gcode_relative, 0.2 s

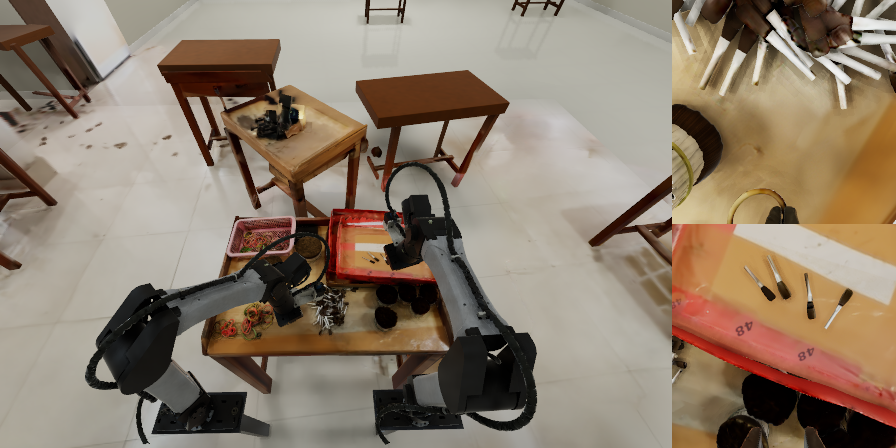R 321 -237 186, 34 12 -93, 31 -95 -1, 22. L 225 56 48, 4 -12 -99, -91 -41 1, 3. Camera -81 -69 816, 65 -1 -76, -1 -100 0

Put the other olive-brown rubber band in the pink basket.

T2 G91 G1 X6.3 Y4.3 Z26.6 A-0.1 B-0.6 C2.2 S0.2
